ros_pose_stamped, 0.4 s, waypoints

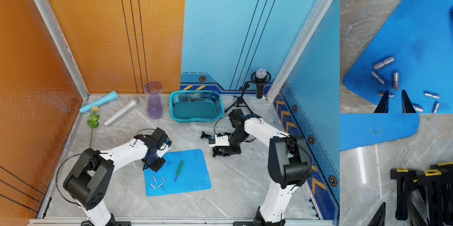R 333 -215 42, -3 25 -97, 100 -4 -4, 32. L 266 118 35, 13 -11 -99, -65 -76 0, 19. Camera -132 55 900, 64 0 -77, 0 -100 1
right_pose: {position: {x: 0.3328, y: -0.2145, z: 0.0416}, orientation: {x: -0.718, y: -0.685, z: -0.076, w: 0.100}}
right_gripper: {position: 0.0317}
left_pose: {position: {x: 0.2658, y: 0.1177, z: 0.0347}, orientation: {x: 0.934, y: -0.346, z: 0.080, w: 0.027}}
left_gripper: {position: 0.0190}

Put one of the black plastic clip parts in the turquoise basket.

right_pose: {position: {x: 0.3398, y: -0.2139, z: 0.0272}, orientation: {x: -0.720, y: -0.682, z: -0.092, w: 0.090}}
right_gripper: {position: 0.0312}
left_pose: {position: {x: 0.2640, y: 0.1178, z: 0.0314}, orientation: {x: 0.935, y: -0.342, z: 0.085, w: 0.028}}
left_gripper: {position: 0.0184}
